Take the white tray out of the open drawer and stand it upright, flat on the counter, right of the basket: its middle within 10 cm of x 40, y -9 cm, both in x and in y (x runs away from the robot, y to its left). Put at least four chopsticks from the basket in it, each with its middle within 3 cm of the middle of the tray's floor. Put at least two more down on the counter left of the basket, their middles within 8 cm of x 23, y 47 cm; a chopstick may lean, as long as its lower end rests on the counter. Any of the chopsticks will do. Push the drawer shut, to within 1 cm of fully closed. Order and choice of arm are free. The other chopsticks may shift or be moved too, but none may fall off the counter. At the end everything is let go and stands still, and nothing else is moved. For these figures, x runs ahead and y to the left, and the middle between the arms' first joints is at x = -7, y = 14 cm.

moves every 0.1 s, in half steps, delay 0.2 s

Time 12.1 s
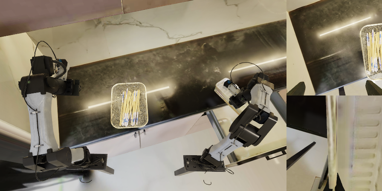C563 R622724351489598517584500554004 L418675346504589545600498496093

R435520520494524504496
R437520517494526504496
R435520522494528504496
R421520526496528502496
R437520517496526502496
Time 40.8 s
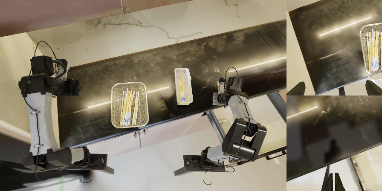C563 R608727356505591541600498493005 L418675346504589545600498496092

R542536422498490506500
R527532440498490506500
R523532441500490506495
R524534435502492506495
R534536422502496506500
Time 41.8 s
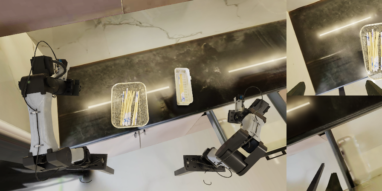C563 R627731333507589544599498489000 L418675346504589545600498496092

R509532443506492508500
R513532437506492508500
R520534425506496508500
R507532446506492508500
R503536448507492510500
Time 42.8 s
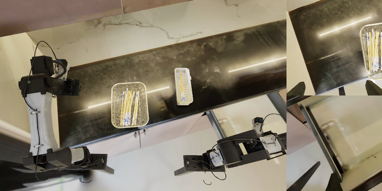C563 R642735307511587548598499481000 L418675346504589545600498496092

R535518436514498501500
R524516455514494501500
R524516457514494501500
R529518450514496501500
R537522438516500501500
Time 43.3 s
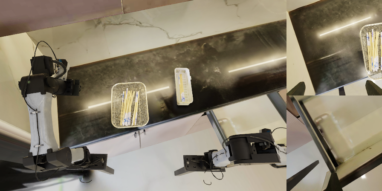C563 R648738294511586551598500479000 L418675346504589545600498496092

R526518455514498499500
R524522455514498499500
R527526450516498499500
R535532438518502501500
R522528457516500501500
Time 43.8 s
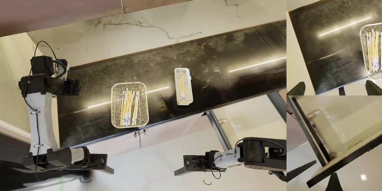C563 R656739283514584553597500476000 L418675346504589545600498496092

R516544469514498499500
R515562473514498499500
R511568475514500501500
R503578488514500501500
R500584502512500501500
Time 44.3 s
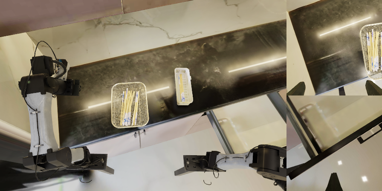C563 R662746273515582555596501474000 L418675346504589545600498496092

R490570509512500503500
R475578517515500509500
R469588524515500509500
R461580526515500511500
R452578541517500513500
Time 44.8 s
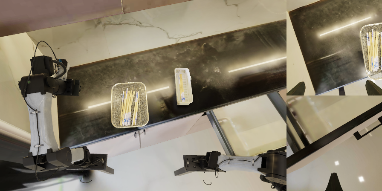C563 R667759270519582554596495474000 L418675346504589545600498496092

R457574548515500511500
R450556569517498513500
R439534585519498517500
R443514589519498515500
R447502587517500511500
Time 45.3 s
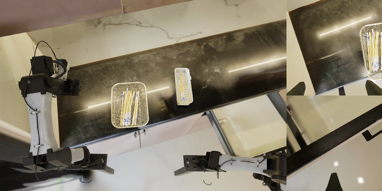C563 R664769275518581555597495475000 L418675346504589545600498496092

R449494595521496509500
R440494615529488512500
R437492632539484512500
R442492611539486512500
R438490610539486514500
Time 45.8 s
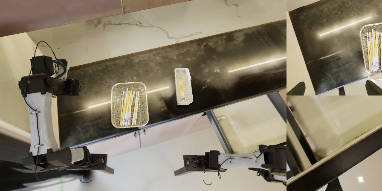C563 R660770287516583554597495478000 L418675346504589545600498496092

R440492607537486512500
R438494612535486512500
R439494593533488514500
R435494596535486518500
R433494600535484518500
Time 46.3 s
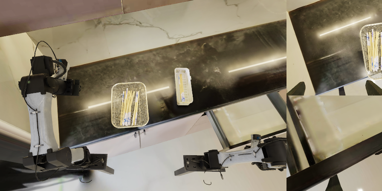C563 R657770303512577562599495486000 L418675346504589545600498496092

R430498606533484518500
R429500588531486520500
R423502590531484524500
R421504590531482524500
R417510597529480524500
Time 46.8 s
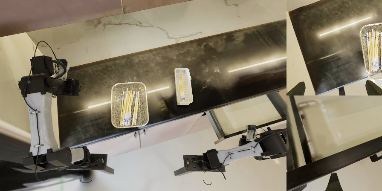C563 R654768318509571569600493494000 L418675346504589545600498496092

R422510576525482527500
R418510575523482527500
R422510578523482525500
R424512584523480525500
R427512564519482525500
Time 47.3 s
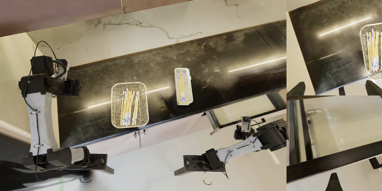C563 R649767334503564577600493502000 L418675346504589545600498496092

R425512566517480527500
R428512570517480523500
R432514578517480521500
R435514564515480521500
R439514555511482521500
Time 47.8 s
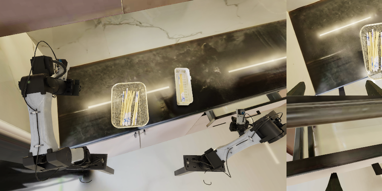C563 R644767348496557582599494509000 L418675346504589545600498496092

R442514545509486522500
R450518539507488520500
R453518529505488518500
R455518524503488516500
R457518520503490514500
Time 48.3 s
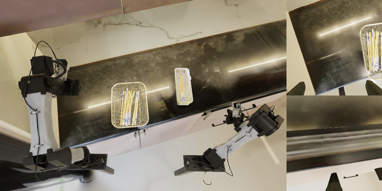C563 R640766360490552585599496514000 L418675346504589545600498496092

R459518518503490514500
R459518516503490514500
R459518516503488514500
R459518516503488512500
R457518522505488512500
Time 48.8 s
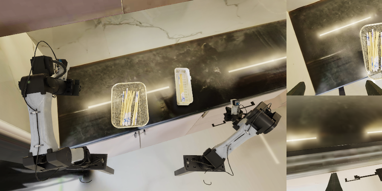C563 R638766364489551585599497514000 L418675346504589545600498496092

R457518520505486510500
R457518520505486510500
R455516520504484508500
R455516520504484508500
R455514520504484508500
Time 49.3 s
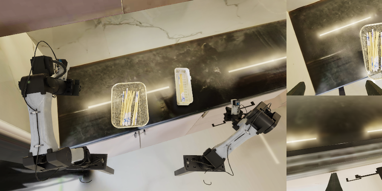C563 R639767364490551586599499512000 L418675346504589545600498496092

R455514520504484508500
R455514520504484508500
R455514520504482506500
R455514518504482506500
R464508494504482506500 L522518505498500500500
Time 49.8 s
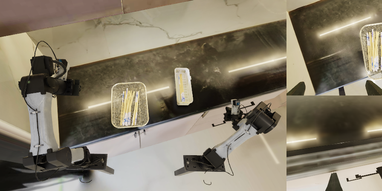C563 R639767364490551586599500512000 L418675346504589545600498496092

R470504468504482506500 L544536508496500502500
R477490445504482506514 L559552509492500502490
R488472431506486504505 L558554505492494504490
R504458420508492498500 L554552505492492504495
R497468440510492497500 L532536500496490504500
R488476457504492498518 L530536502496488504494
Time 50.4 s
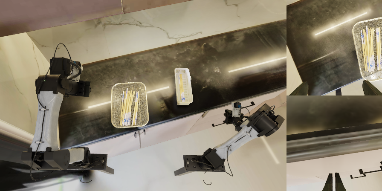C563 R639764356484552584599504516000 L431684349506591541599498489083

R478482463496492500518 L538544508496490506494
R484474465492496498509 L552554507492492506500
R490482470496498496500 L532544506492490504500
R494484472494500496519 L532548508492490506494
R488488467488502501519 L541552512494492506494
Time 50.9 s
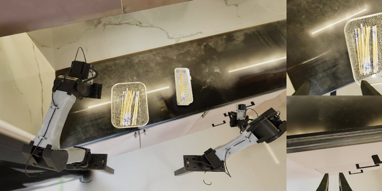C563 R639757352484554583598501518017 L442692350505593538599499489078

R492478468486502499509 L555562511492494506500
R497484474492502496500 L534550506492492506500
R501484478492502496519 L532548506492492506493
R499482476488502499519 L541550510494492506493
R503468478488504497509 L555562511492494506500
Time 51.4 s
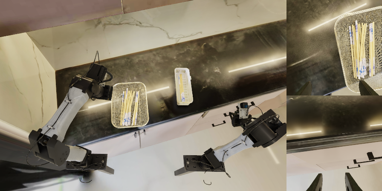C563 R639752349485560578599503517041 L451700352503594534599500489071

R511472487494502492500 L534550506492492506500
R509472489494502494519 L532550506494492506494
R503476486490502499519 L539552510496494506494
R503468486488502497509 L553566509492496508500
R508472494494500494500 L532554502492494508500
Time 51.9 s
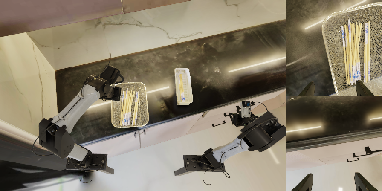C563 R638746346487567573599504514068 L462708354502595531599501489062

R510474491492500494519 L528554504494494508500
R503474488488500497519 L532556508500494506500
R503468490488500495509 L538568506498496506500
R506472496494500492500 L524560499494494508500
R502490500 L514554497496494508500
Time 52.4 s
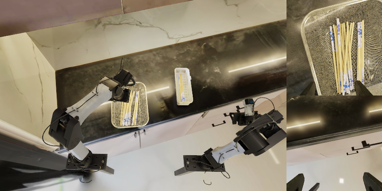C563 R640739343490574567599505510091 L472719356501596528599502488061

R496504498 L510548499500494506500
R494508498 L508548498500496506500
R492508500 L504546494498496506500
R492506500 L502540496498496506500
R492506500502496504500 L502534496498496506500
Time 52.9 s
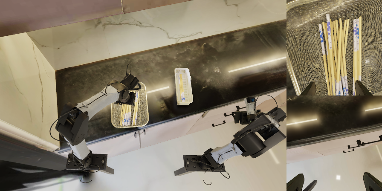C563 R641736343494576565600501509091 L477728356501596527599502489061

R492506500502496504500 L500532496498496506500
R492506502 L500530496500496506500
R494506502 L500530496500496506500
R494506500 L500530496500498508500
R496508500 L496526496498498508500
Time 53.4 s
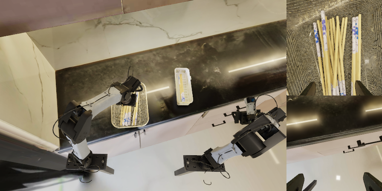C563 R641736343493576565599501510091 L479732356501596527599502490061

R496508498 L492520496498498508500
R498508498 L492516496500496506500
R498506498 L492514496500496506500
R500504498 L492514496500498506500
L492514498500498506500
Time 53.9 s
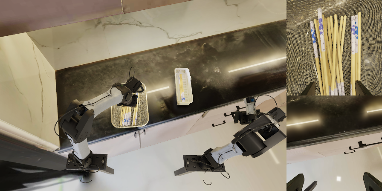C563 R640736343491575566599502511091 L479734356500596526599503490061

L494512498
L496508498
L498504500
hold
hold
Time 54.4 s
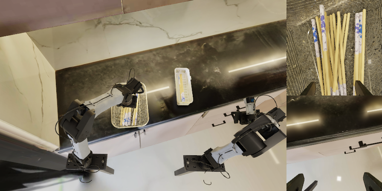C563 R640737343491575566599502511091 L479735355498596526599505491061

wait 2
L498504498500498500500
L496510498
L496514498500496500500
L496514498
L494516498500494500500
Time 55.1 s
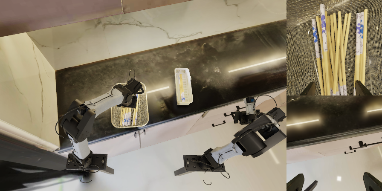C563 R640737343491575565599502511091 L478737355497596527599505491061

L494514498
L496516498
L496516500
L498514500
L498516498
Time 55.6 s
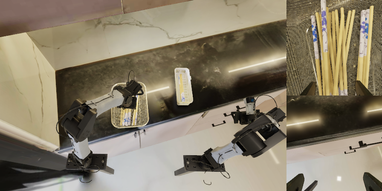C563 R640737343491575565599502511091 L478740355497596527600505494061

L498516500
L496514498
L496514498
L498516498
L498516500
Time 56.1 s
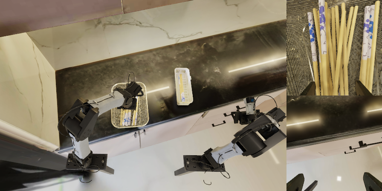C563 R640737343491575565599502511091 L478743355497596527600505494061

L498516498
L498516500
L498514500
L498516498
L498516498
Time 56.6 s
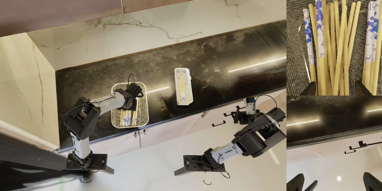C563 R640737343491575565599502511091 L478746355497596527600505494061

L500500500500500500500
L500500500
hold
hold
L500500500500500500460
L500500500500500500460
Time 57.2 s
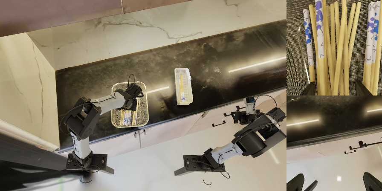C563 R640737343491575565599502511091 L478746356497596529600505494061

L502502498498500498461
L504502498498500498475
L504500498498500498476
L504502498498500498476
L504502498498500498476
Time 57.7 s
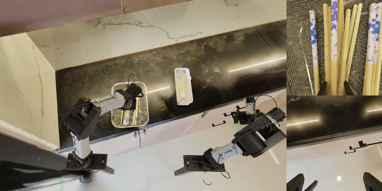C563 R640737343491575565599502511091 L478746356496595529600506495025

L506490502
L506480504
L506448506
L507418510504500494490
L501378518509500473490
L495346520512500455490
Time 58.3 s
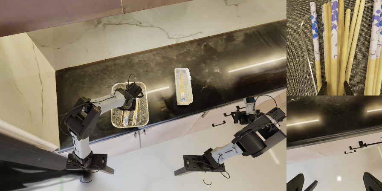C563 R640737343491575565599502511091 L477745354494597524600508494024

L499368522514500459490
L507410522513504473490
L511456509507506488490
L506470508506506494490
L505470512508504496490
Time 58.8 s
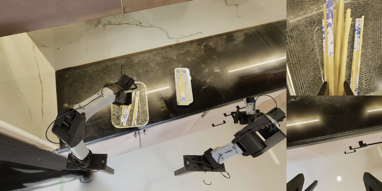C563 R640737343491575565599502511091 L476729355508596526600492497024

L503470512508504496490
L501470512508502496490
L501474510508502496490
L500480508506500498490
L500490504
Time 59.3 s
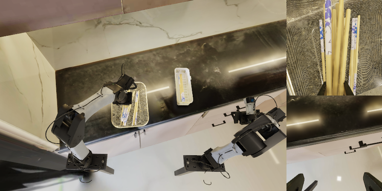C563 R640737343491575565599502511091 L476727355511596526599490495024

hold
hold
hold
L470494498500500508490
L442486495501500516490
L420484494501500522490
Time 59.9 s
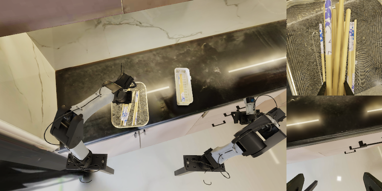C563 R640737343491575565599502511091 L476725355511596527599490494024

L410490497504500528490
L404498495502502532490
L427510492500502528490
L425520486498502530490
L417526484498502532490
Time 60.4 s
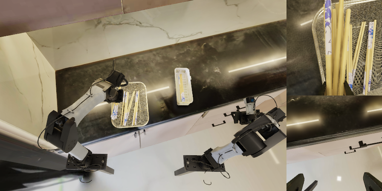C563 R640737343491575565599502511091 L461720356500596529600501495024

L399528481496502536490
L421522486498502528490
L423524486496502530490
L415528485496502532490
L401532483496502536490
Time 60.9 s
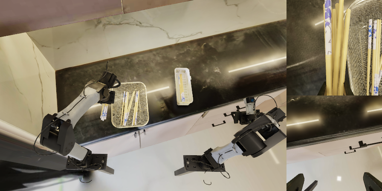C563 R640737343491575565599502511091 L448721355488595529599514495024

L425526488498502530490
L433536490498502528490
L433552492499502526490
L431558486495502524490
L435568484493502524490
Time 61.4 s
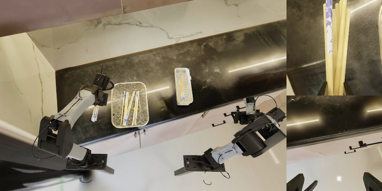C563 R640737343491575565599502511091 L435725354475592530596528495024

L443578487495502522490
L453574485491502521490
L459578476487500519490
L465580480489500517490
L473576477489500515490
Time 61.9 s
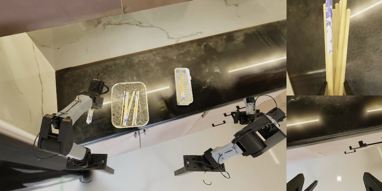C563 R640737343491575565599502511091 L426735355468589533593536496024

L479570473487500513490
L483550475489500511490
L485536477489498511490
L485530479490498509518
L485528481490498509518
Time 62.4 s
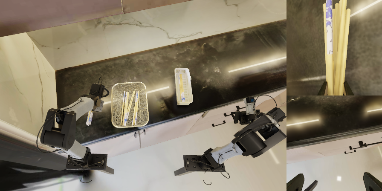C563 R640737343491575565599502511091 L424743355465588532592538495024

L487528481490498509515
L487528481490498509500
L489524481492498506500
L493514486
L498506494
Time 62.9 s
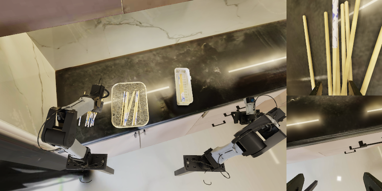C563 R640737343491575565599502511091 L422745353463588529591541494041

L500506494
L506488494
L512472495
L520442499
L529416508506500496500
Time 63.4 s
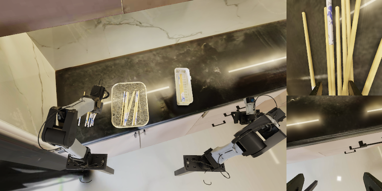C563 R640737343491575565599502511091 L421746352461588528590543494041

L533386524519500487508
L530370528525498479508
L521366517526500467518
L519366509528502454515
L512364501525504447522
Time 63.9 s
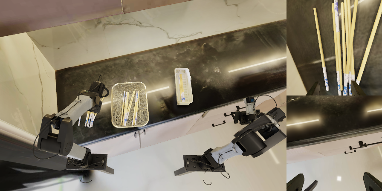C563 R640737343491575565599502511091 L423730348463590525591540492056

L514362497525508445515
L516364497525512443521
L518362495525514443515
L526398501522516457507
L532434508518516471500
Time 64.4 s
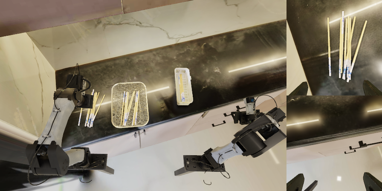C563 R640737343491575565599502511091 L419709345485594532599515500088

L532462506513514481500
L524468505511510487500
L518468505510506491500
L514468505510506493500
L512470505510504493500
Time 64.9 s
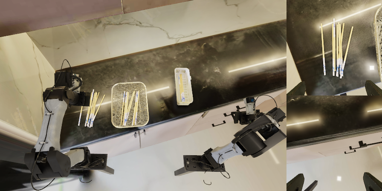C563 R640737343491575565599502511091 L421702345500593537600502496091

L508480504508502496500
L504490500
hold
hold
hold
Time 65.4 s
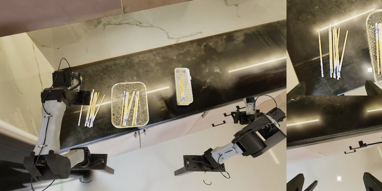C563 R640737343491575565599502511091 L423699345503591541600499494091

hold
hold
hold
hold
hold
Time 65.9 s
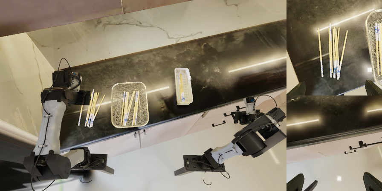C563 R640737343491575565599502511091 L423699345503591541600499494091

hold
hold
hold
hold
hold
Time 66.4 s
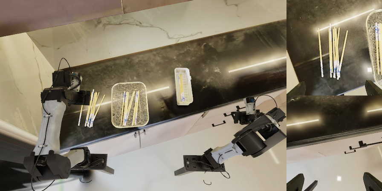C563 R640737343491575565599502511091 L423699345503591541600499494091

hold
